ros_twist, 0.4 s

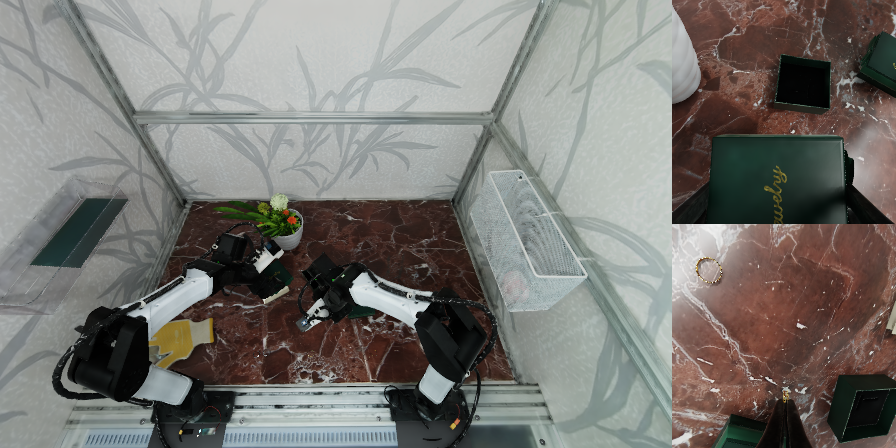R 233 -34 76, 10 28 -96, 75 61 26, 3. L 326 124 113, 35 -55 -76, -78 -62 9, 85. Camera -115 -59 905, 63 -1 -77, -1 -100 0

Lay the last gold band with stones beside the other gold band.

right_twist: {linear: {x: -0.115, y: -0.010, z: -0.023}, angular: {x: 0.26, y: -0.15, z: 0.09}}
right_gripper: {position: 0.001}
left_twist: {linear: {x: 0.034, y: -0.083, z: -0.023}, angular: {x: -0.09, y: 0.07, z: -0.16}}
left_gripper: {position: 0.082}
